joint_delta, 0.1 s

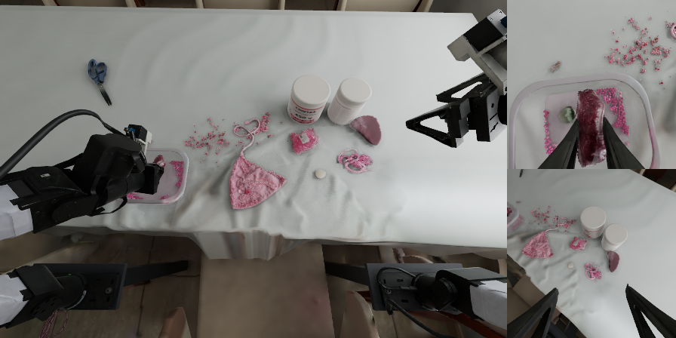R joints 4 73 77 -61 -20 -26, 305 -321 260, 49 38 -78, 60 -80 -1, 88. L joints -38 82 38 -18 -15 -25, 278 244 56, 54 -7 -84, -14 -99 0, 29. Camera 80 -21 554, 37 1 -93, 0 -100 -1

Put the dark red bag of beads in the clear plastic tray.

R500500500500500500501 L499503484503510499471
